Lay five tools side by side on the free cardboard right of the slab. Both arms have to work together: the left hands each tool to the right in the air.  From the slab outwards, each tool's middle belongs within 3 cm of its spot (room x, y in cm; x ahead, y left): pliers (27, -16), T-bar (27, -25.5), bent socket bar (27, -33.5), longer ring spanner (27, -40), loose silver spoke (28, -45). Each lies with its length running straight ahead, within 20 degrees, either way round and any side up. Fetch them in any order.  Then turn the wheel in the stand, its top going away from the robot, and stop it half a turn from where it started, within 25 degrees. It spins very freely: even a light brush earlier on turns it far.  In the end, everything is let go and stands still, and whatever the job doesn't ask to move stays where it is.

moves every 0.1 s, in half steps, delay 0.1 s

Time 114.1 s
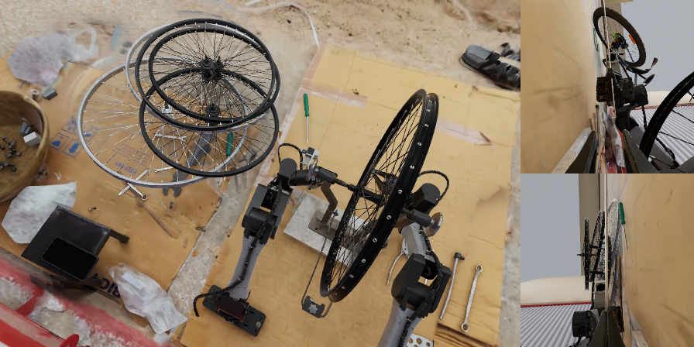C566 R604735359439510578510599496001 L568736353600504504505401489026

R568490449495502476499 L475452486543502496500
R551484460497500482499 L478458489535502497500
R548484453496500480499 L478458489536502499500
R545492446494502481499 L478458487538502498500
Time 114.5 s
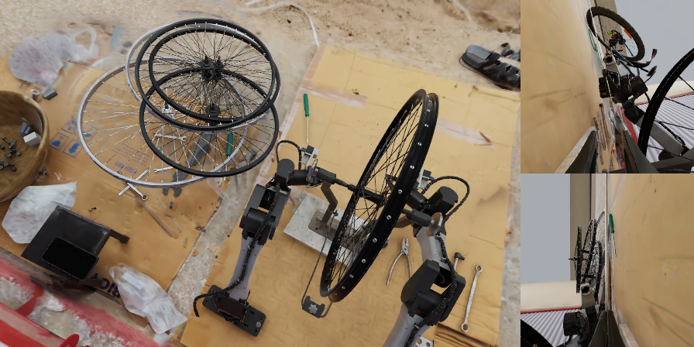C566 R614735354443517581519598493001 L566734352600502504503403476026

R551496434493502477499 L476460484542502498500
R543492446494502481499 L480464487534502499500
R548494442496504478499 L480466487536502499500
R546500437493504477499 L479464485538502498500
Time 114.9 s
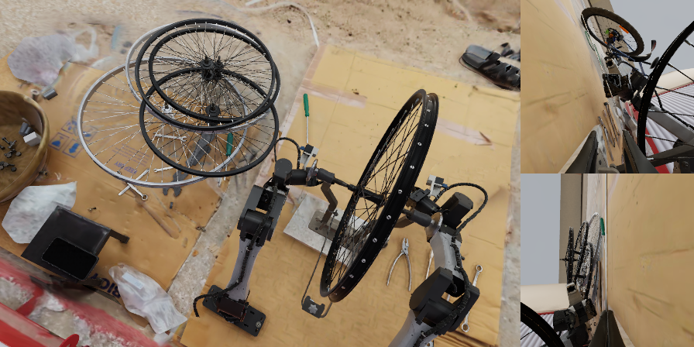C566 R622735345448525582528595489001 L564731350600501503502409460026

R549506427490504476499 L476466482540502499500
R539500441492504480499 L479468485534500499500
R540502437491504478499 L477464485536500499500
R537506430489502477499 L476466484538500498500
